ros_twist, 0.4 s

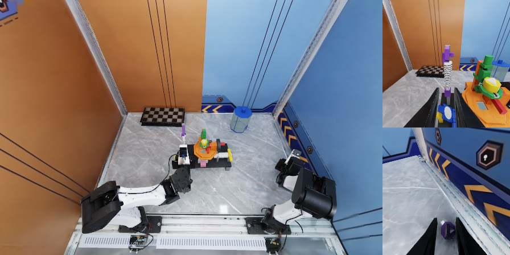R 314 -493 53, 72 -48 -50, -56 -83 0, 33. L 277 98 250, 100 5 3, 5 -100 -2, 28. Camera -131 52 897, 64 1 -77, 1 -100 -1

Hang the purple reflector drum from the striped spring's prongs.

right_twist: {linear: {x: 0.000, y: 0.000, z: 0.000}, angular: {x: 0.00, y: 0.00, z: 0.00}}
right_gripper: {position: 0.000}
left_twist: {linear: {x: 0.000, y: 0.000, z: 0.000}, angular: {x: 0.00, y: 0.00, z: 0.00}}
left_gripper: {position: 0.028}
